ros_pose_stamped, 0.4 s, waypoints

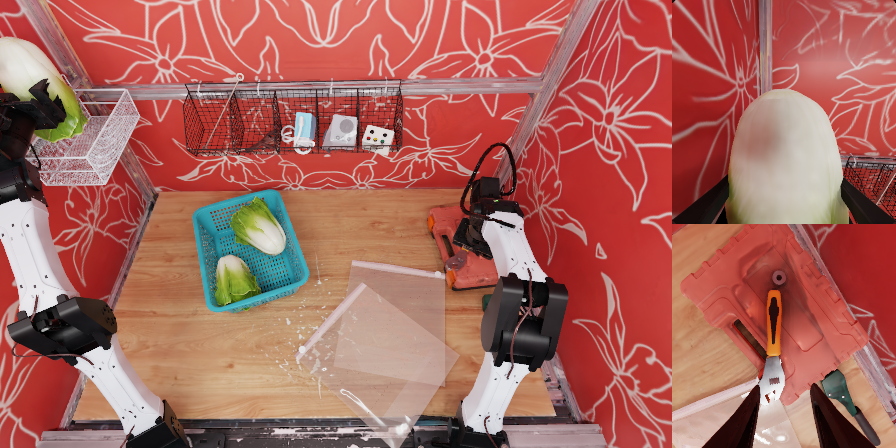R 430 -400 131, 29 -21 -94, -54 -84 2, 52. L 537 524 546, 98 7 21, 7 -100 1, 73. Camera -92 -48 913, 61 0 -79, -1 -100 -1
right_pose: {position: {x: 0.4301, y: -0.3996, z: 0.1308}, orientation: {x: 0.944, y: -0.278, z: 0.170, w: 0.060}}
right_gripper: {position: 0.0519}
left_pose: {position: {x: 0.5369, y: 0.5239, z: 0.5465}, orientation: {x: -0.629, y: -0.025, z: -0.776, w: 0.022}}
left_gripper: {position: 0.0735}

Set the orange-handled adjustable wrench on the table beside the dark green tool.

right_pose: {position: {x: 0.4443, y: -0.3958, z: 0.1310}, orientation: {x: 0.939, y: -0.280, z: 0.189, w: 0.064}}
right_gripper: {position: 0.0521}
left_pose: {position: {x: 0.5391, y: 0.5257, z: 0.5429}, orientation: {x: -0.634, y: -0.028, z: -0.773, w: 0.023}}
left_gripper: {position: 0.0324}
